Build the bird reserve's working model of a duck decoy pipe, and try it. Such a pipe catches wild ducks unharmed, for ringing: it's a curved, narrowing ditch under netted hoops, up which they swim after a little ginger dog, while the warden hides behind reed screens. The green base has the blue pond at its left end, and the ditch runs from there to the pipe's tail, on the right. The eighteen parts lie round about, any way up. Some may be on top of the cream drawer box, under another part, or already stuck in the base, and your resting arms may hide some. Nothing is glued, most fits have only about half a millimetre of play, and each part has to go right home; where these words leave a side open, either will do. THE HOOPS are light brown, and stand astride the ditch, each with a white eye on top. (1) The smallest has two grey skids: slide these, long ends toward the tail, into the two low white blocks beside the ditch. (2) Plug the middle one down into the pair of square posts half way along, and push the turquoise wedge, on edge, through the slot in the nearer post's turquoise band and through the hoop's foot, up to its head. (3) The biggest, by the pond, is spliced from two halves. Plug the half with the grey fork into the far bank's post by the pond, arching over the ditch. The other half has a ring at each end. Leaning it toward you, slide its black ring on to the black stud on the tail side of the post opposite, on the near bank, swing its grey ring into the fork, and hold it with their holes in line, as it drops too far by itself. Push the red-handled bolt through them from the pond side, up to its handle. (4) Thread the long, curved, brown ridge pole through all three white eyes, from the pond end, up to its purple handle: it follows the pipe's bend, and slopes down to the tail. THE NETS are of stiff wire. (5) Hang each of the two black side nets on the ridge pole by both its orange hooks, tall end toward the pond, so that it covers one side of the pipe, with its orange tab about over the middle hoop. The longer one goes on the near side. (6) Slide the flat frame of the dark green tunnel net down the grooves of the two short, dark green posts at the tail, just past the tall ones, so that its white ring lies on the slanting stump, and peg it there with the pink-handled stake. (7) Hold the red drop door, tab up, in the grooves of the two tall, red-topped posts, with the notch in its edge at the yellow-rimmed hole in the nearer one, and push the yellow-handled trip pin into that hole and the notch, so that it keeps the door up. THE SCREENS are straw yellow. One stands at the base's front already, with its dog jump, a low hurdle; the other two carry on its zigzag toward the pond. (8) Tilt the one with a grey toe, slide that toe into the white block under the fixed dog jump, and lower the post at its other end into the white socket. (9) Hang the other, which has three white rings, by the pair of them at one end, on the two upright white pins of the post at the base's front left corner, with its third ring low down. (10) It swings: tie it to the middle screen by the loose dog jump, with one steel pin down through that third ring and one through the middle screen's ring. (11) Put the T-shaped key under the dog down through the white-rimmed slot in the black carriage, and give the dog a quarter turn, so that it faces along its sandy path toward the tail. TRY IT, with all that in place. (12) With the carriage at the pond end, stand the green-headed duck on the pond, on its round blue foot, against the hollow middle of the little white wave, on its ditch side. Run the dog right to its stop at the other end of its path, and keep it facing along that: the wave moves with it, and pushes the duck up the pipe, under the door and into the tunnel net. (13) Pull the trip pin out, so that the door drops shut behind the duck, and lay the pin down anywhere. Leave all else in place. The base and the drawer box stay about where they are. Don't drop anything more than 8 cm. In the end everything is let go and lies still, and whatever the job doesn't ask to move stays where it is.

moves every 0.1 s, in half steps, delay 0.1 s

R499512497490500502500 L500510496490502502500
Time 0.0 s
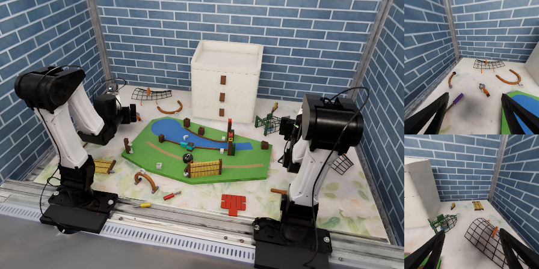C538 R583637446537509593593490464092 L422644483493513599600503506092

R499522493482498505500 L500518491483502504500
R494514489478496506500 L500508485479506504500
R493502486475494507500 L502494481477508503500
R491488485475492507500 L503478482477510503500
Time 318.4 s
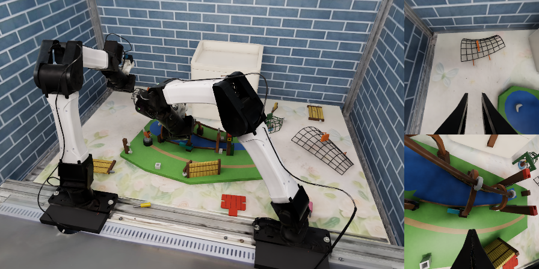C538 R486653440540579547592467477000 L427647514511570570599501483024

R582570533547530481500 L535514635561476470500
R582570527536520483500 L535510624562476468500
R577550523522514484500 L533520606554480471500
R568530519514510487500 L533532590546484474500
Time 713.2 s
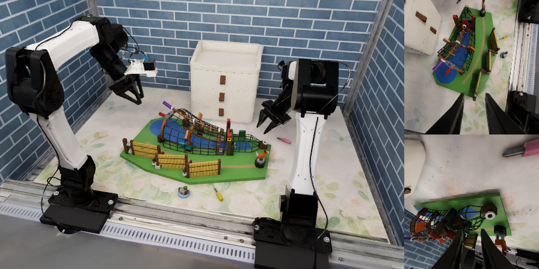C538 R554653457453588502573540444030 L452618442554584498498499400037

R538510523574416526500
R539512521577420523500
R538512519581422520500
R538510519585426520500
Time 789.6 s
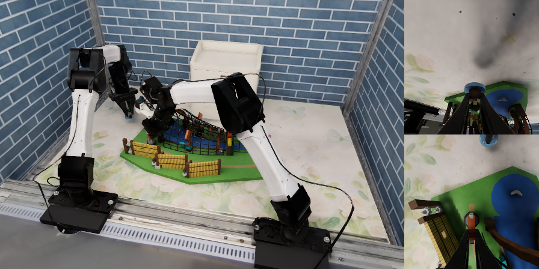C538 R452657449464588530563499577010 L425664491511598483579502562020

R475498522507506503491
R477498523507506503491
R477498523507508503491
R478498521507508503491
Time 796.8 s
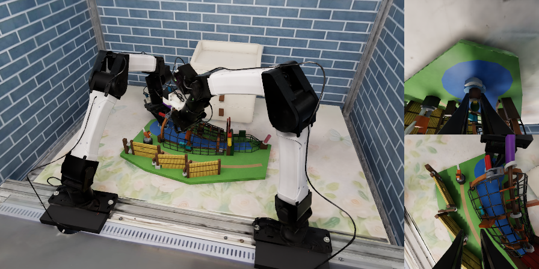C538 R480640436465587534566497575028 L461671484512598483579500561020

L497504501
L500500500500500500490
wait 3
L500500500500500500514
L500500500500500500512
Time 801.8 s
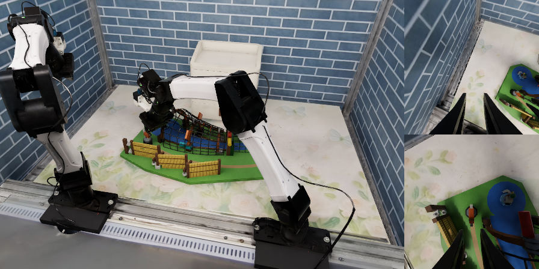C538 R451651450464587535566497575028 L389607462489579561599500517031

R489520510
R488510512500502500500
R486504513
R489502510
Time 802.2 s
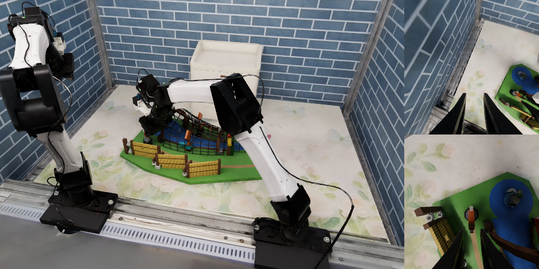C538 R450655451465587535566497575028 L389608462490579560599500517031

R495506507
R495510507
R492510508
R492510509
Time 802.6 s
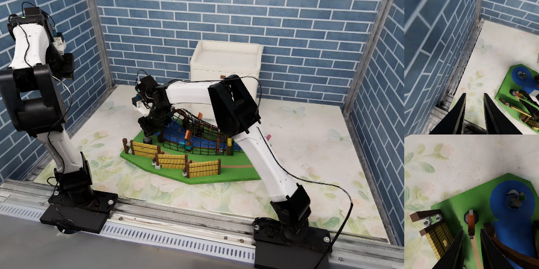C538 R450657451466588534566497575028 L389608462490579560598500517031

R492504508
R493498506
R496492505
R496492505
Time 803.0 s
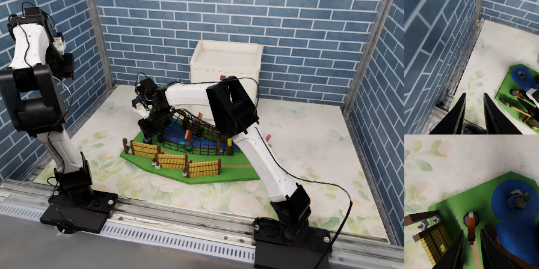C538 R449659452466588534566497575028 L389608462490579560598500517031

R496492505
R496492505
R497492503
hold
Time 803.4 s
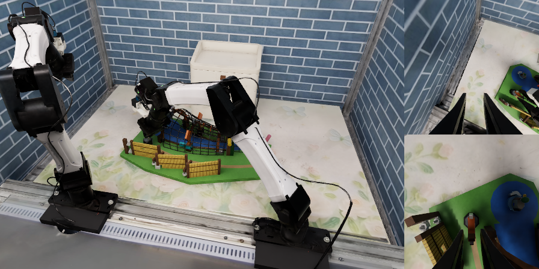C538 R448658452465587535566497575028 L389608462490579560598500517031

hold
hold
R500502500498500499472
R500502500498500499472
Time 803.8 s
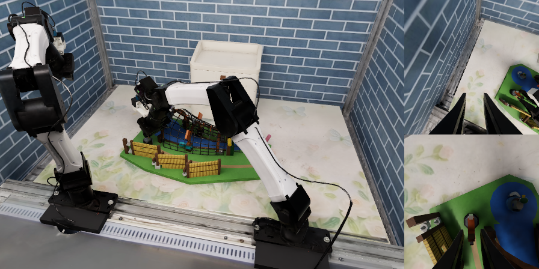C538 R448658452465587535566497575012 L389608462490579560598500517031

R501502498498500499489
R501502498498500499491
R501502498498500499491
R501502498500500500491
hold
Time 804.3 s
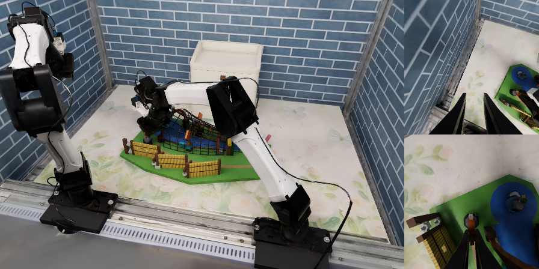C538 R448658452465587535566497575011 L389608462490579560598500517031

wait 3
R506502496502502501491
R510502491502506501491
R514504488503510503491
R517504486502508501491
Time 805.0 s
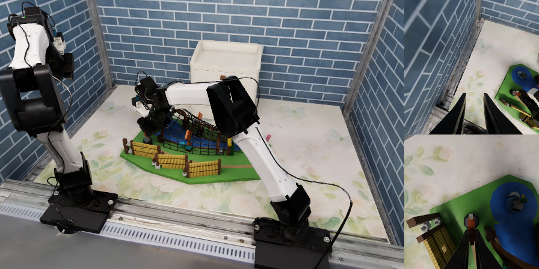C538 R448658452464586536568497574011 L389608462490579560598500517031

R522504484
R526504481
R531504479
R531504479496500494491
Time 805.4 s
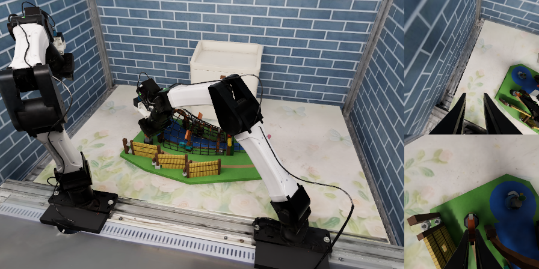C538 R449658451463585538569497573011 L389608462490579560598500517031

R533504479496500494491
R533504479496498494491
R534504478496498494491
R533504475496496494491
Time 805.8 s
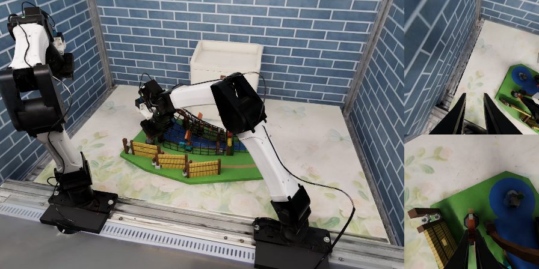C538 R452658449463584538568497573011 L389608462490579560598500517031

R531504474496496494490
R533504475496496494491
R533504475496496494490
R533504475496494494491
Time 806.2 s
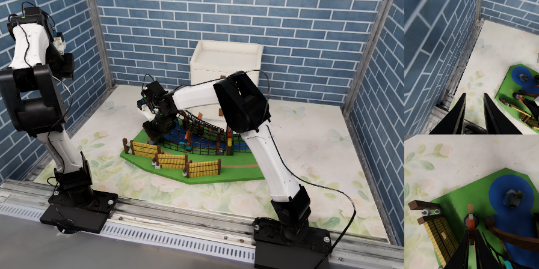C538 R454658447462584539568497573011 L389608462490579560598500517031

R532504477496494494491
R534504478496494494491
R534504478494494493490
R535504476494494493491
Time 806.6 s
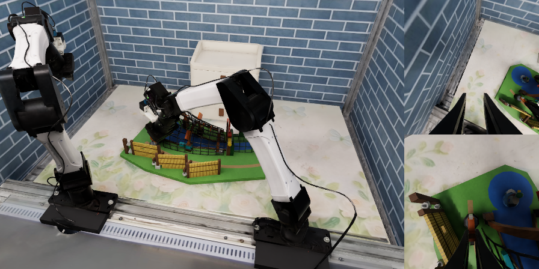C538 R456658446462584538567497574011 L389608462490579560598500517031

R535504476496494494491
R537504475494492493490
R537504475494492493491
R534504478494492493491
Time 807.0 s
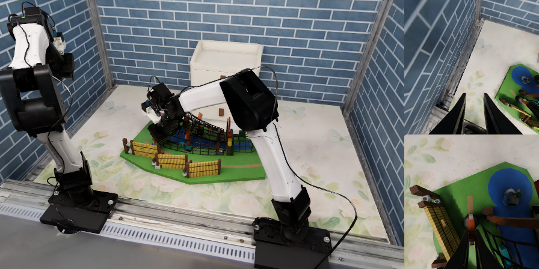C538 R458658444461584538566497575011 L389608462490579560598500517031

R536504477495492491490
R538504477495492491491
R539504475495492491490
R542506474494492493491
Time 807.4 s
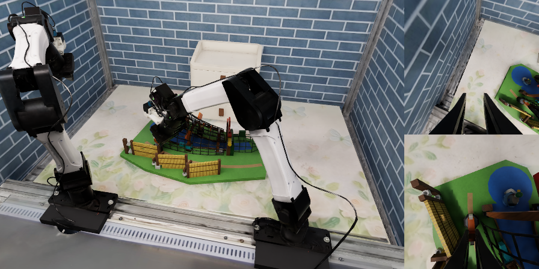C538 R460658443461584537564496577011 L389608462490579560598500517031

R542506474494492493491
R542506474495490491490
R538506477497492492490
R538504477497492492491
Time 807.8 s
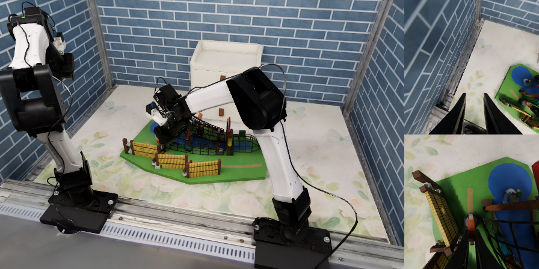C538 R463658441460584536562496578011 L389608462490579560598500517031

R541506476495492491491
R540504478495492491491
R540506478495492491490
R541506476495490491491
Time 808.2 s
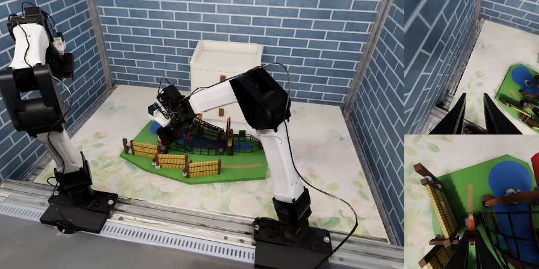C538 R465658440459584535561496579011 L389608462490579560598500517031

R543506477497490492491
R543506477497492492491
R543506477495492491491
R540506478495492491491
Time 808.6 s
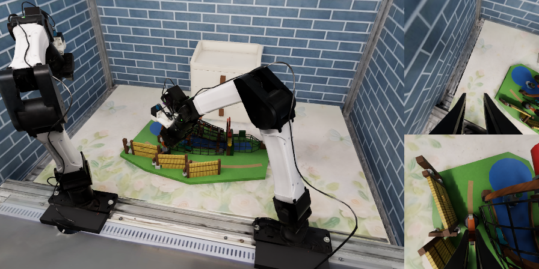C538 R468658438458584534558496581011 L389608462490579560598500517031

R540506478495492491490
R543506477497492492490
R544506478497492492491
R544506478495492491490
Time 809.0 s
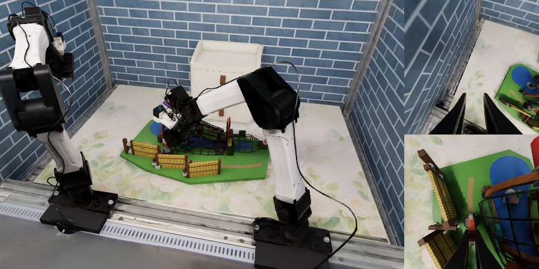C538 R471658437457584533556496583011 L389608462490579560598500517031

R541506481495492491491
R541506481497492492491
R542506479497492492491
R544506478497492492491
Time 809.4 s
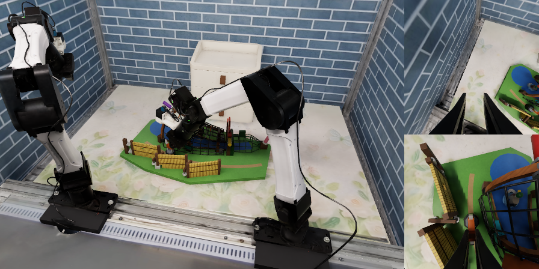C538 R473658436456584531554497584011 L389608462490579560598500517031

R544506480497492492491
R544506480497492492491
R542506479497492492490
R541506481497492492490
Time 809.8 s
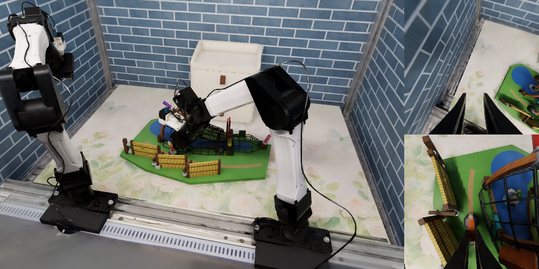C538 R476658434455584530551497586011 L389608462490579560598500517031

R541506481497492492491
R543506482497492492491
R543506482497492492491
R543506482497492492491
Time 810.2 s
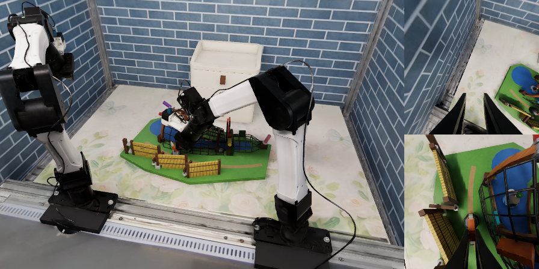C538 R479658433454584529549497587011 L389608462490579560599500517031

R543506482497494492490
R544506480498494490491
R543506482498494490491
R543506482497494492491
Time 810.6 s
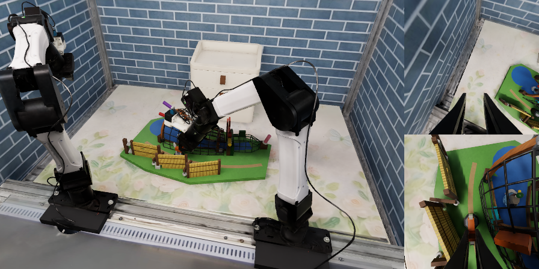C538 R481658432454584528547497588011 L389608462490579560599500517031

R545506482497494492491
R546506480497492492491
R546506480497492492491
R546506480497494492491
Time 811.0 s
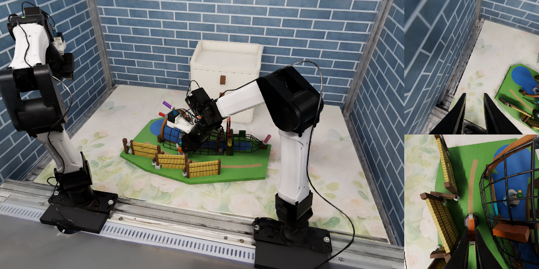C538 R484658431453584526544497590011 L389608462490579560599500517031

R543506482497494492491
R543506482497494492491
R543504482497494492491
R545506482497494492491
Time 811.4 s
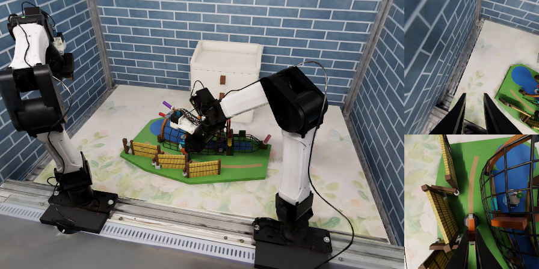C538 R487658430452584525542497591011 L389608462490579560599500517031

R545506482497494492491
R545506482497494492491
R545504482498494490491
R545506482498494490491
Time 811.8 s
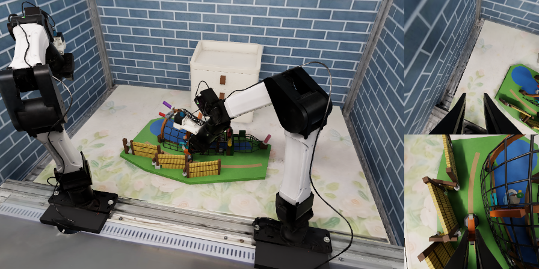C538 R490658429451584523540498592011 L389608462490579560599500517031

R542506483500494491491
R544506484499494493491
R544506484499494493491
R544504484497494492491
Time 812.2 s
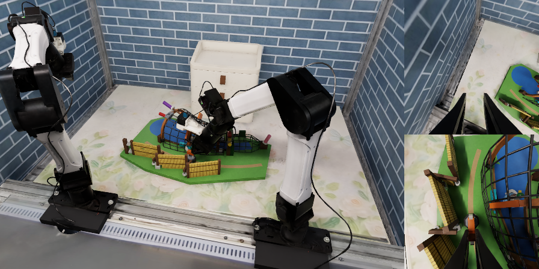C538 R493658428451584522537497593011 L389608462490579560599500517031

R544504484498494490491
R544506484500494491491
R544504484500494491491
R544504484500494491491
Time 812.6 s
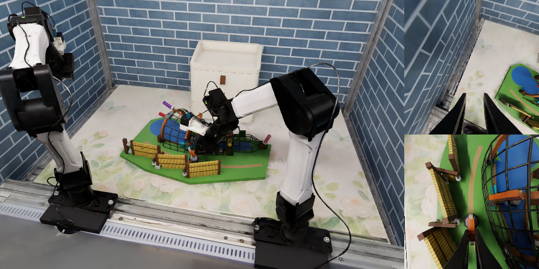C538 R496658427450584520535498594011 L389608462490579560599500517031

R543504486499494493491
R543504486499494493491
R543504486500494491491
R543504486500494491491
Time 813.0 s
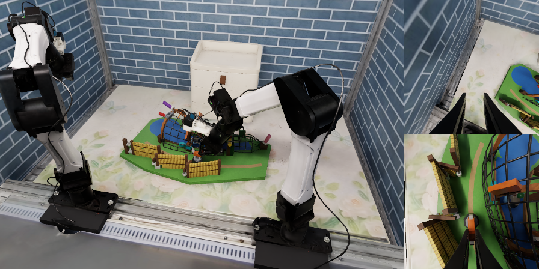C538 R498658427450584519532498595011 L389608462490579560599500517031

R543504486501494492491
R545504487501496492491
R543504486501496492491
R542504488500494491491
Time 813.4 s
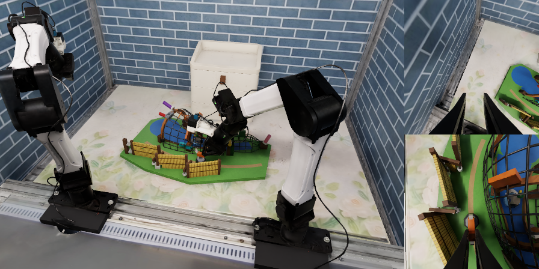C538 R502658426450585518530498595011 L389608462490579560599500517031

R542504488500494491491
R542504488501494492491
R542504488501494492491
R542504488501494492491
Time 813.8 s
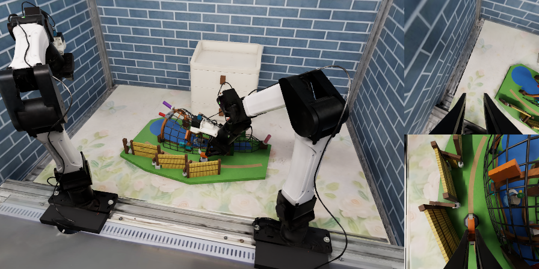C538 R505658426449585516527498596011 L389608462490579560599500517031

R542504488501494492491
R542504488501496492491
R542504490501496492491
R542504490501494492491
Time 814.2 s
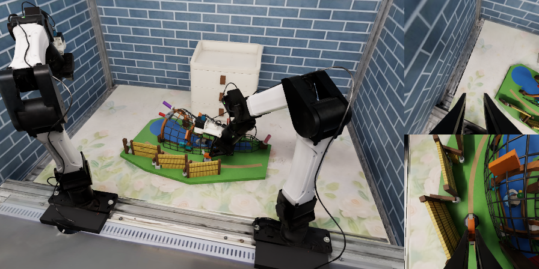C538 R507658425449585515525498597011 L389608462490579560599500517031

R540504489501494492491
R542504490501494492491
R542504490501494492491
R542504490501494492491
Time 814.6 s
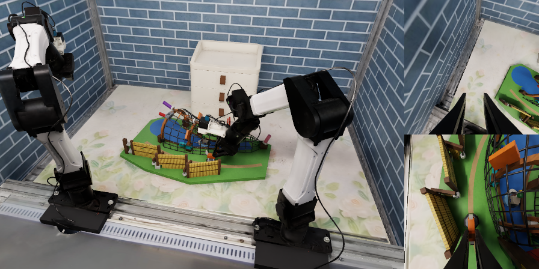C538 R510658425448585513523499597011 L389608462490579560599500517031

R539504491501494492491
R539504491503494493491
R539504491503494493491
R539504491503494493491
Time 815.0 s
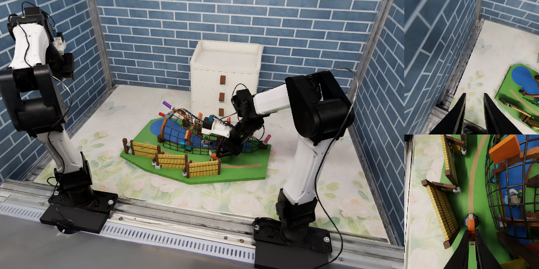C538 R514658424448585512520499598011 L389608462490579560599500517031

R539504491503494493491
R539504491501494492491
R539504491501494492491
R538502493501494492491
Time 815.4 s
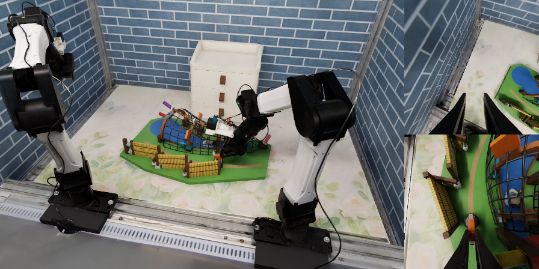C538 R517658424448585511517498598011 L389608462490579560599500517031

R538502493501494492491
R538502493501494492491
R538502493501496492491
R538502493501496492491
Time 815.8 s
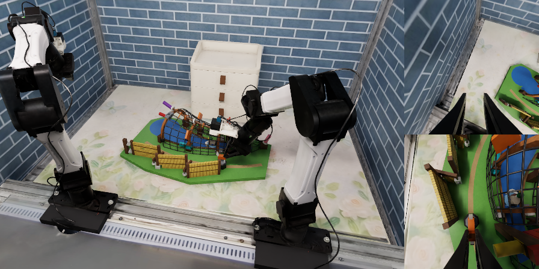C538 R520658424447584510515498599011 L389608462490579560599500517031

R537502494501496492491
R537502494501494492491
R535502494501494492491
R535502494501494494491
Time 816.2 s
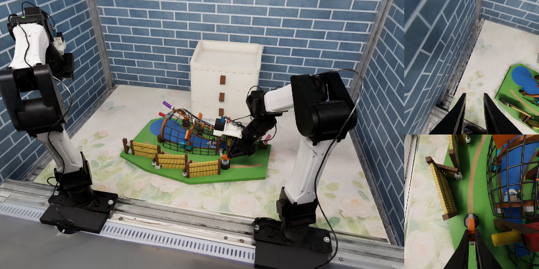C538 R523658424447584509513497599011 L389608462490579560599500517031

R535502495501494494491
R535502495499494493491
R535502495500494491491
R534502497500492491491
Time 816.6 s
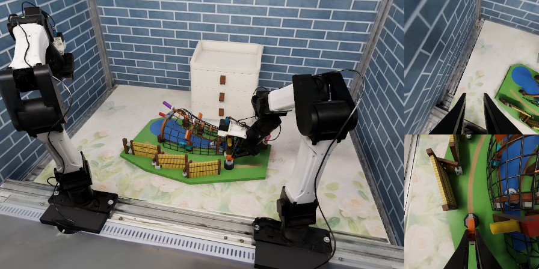C538 R526658424447585508512497599011 L389608462490579560599500517031

R534502497501492494491
R532502496501492494491
R532502496501492494491
R529502497501492494491
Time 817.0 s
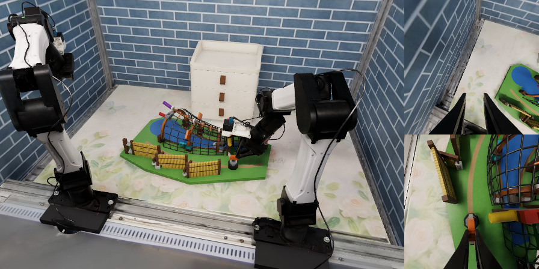C538 R530658424448585507509497600011 L389608462490579560599500517031

R529502497500492496491
R529502497500492496491
R529502497500492496491
R529502497501492494491
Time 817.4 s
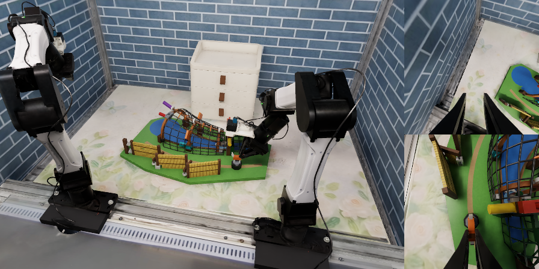C538 R533658424448585506507497600011 L389608462490579560599500517031

R529502497501492494491
R529502497500492496491
R531502498500490496491
R530502500500490496491
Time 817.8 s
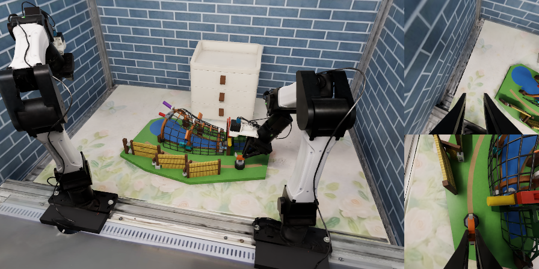C538 R536658424448585505505497600011 L389608462490579560599500517031

R529502499500490496491
R529502499500490496491
R529502499501492494491
R529502499501492494491
